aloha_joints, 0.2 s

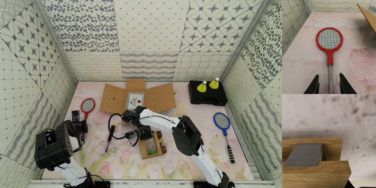R joints 55 135 114 -79 12 -44, 268 11 41, 5 -27 -96, 98 18 1, 25. L joints 27 97 21 48 19 10, 362 424 54, 89 7 -45, 9 -100 0, 34. Camera -109 49 882, 64 1 -77, 0 -100 0
[0.463, 1.684, 0.369, 0.841, 0.338, 0.167, 0.38, 0.960, 2.359, 1.987, -1.375, 0.214, -0.776, 0.27]

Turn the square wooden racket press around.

[0.463, 1.684, 0.369, 0.841, 0.338, 0.167, 0.37, 1.009, 2.324, 1.948, -1.257, 0.232, -1.147, 0.00]
